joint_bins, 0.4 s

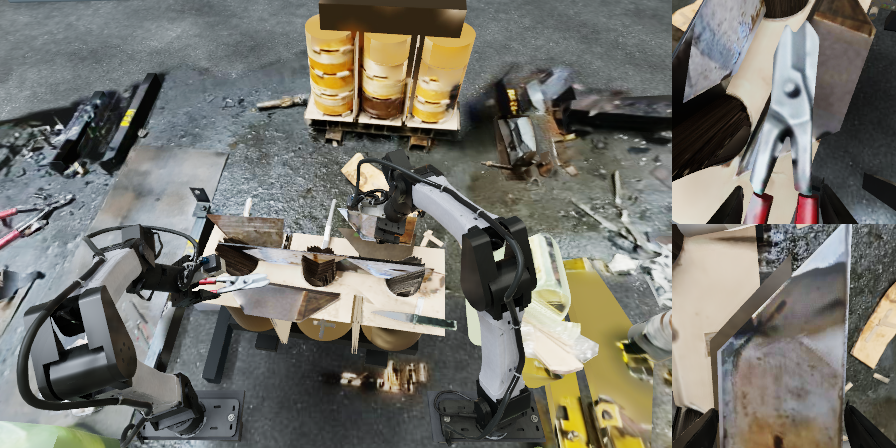R joints 21 122 100 -52 -8 -58, 436 -113 76, 20 25 -95, 97 -19 16, 83. L joints 19 90 51 -51 39 97, 272 293 77, 22 -58 -79, -97 -24 -9, 48. Camera -100 -19 889, 56 3 -83, 1 -100 -3

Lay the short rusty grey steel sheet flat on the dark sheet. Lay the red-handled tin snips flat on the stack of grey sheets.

129 127 125 135 128 129 201 86 128 120 159 127 93 71
